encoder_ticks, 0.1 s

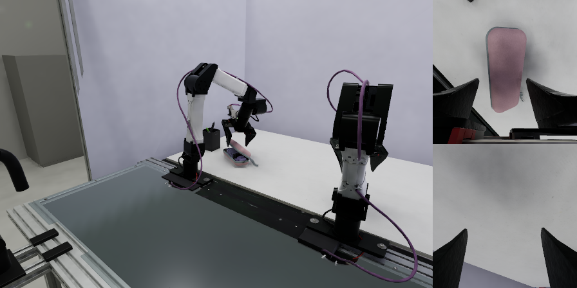R joints 8 59 49 -53 -9 -32, 214 -263 134, 40 21 -89, -66 74 -13, 93. L joints -17 95 68 -64 -27 -77, 275 272 84, 11 44 -89, 87 -48 -12, 93. Camera -708 -440 511, 72 61 -34, 65 -76 0
2144,2724,2601,1443,1940,1678,93,1849,3128,2820,1314,1740,1177,93

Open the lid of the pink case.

2144,2724,2601,1443,1940,1678,93,1881,2988,2693,1494,1800,1224,93
